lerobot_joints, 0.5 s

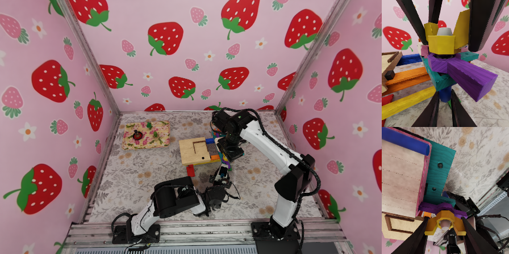R joints 37 107 110 -93 -1 99, 270 -101 208, -2 2 -100, -89 -46 1, 57. L joints -73 125 49 75 -53 0, 262 -98 118, 94 -35 -1, -35 -94 0, 21. Camera -107 71 893, 63 -1 -78, -2 -100 0
{"right_j1.pos": 36.7, "right_j2.pos": 107.4, "right_j3.pos": 110.1, "right_j4.pos": -93.2, "right_j5.pos": -1.4, "right_j6.pos": 98.9, "right_grip.pos": 60, "left_j1.pos": -73.3, "left_j2.pos": 124.7, "left_j3.pos": 48.9, "left_j4.pos": 75.2, "left_j5.pos": -52.7, "left_j6.pos": -0.3, "left_grip.pos": 22}

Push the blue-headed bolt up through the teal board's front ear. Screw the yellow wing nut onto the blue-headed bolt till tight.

{"right_j1.pos": 36.8, "right_j2.pos": 107.2, "right_j3.pos": 110.2, "right_j4.pos": -93.4, "right_j5.pos": -0.8, "right_j6.pos": 98.5, "right_grip.pos": 76, "left_j1.pos": -73.3, "left_j2.pos": 124.7, "left_j3.pos": 48.9, "left_j4.pos": 75.1, "left_j5.pos": -52.7, "left_j6.pos": -0.3, "left_grip.pos": 0}
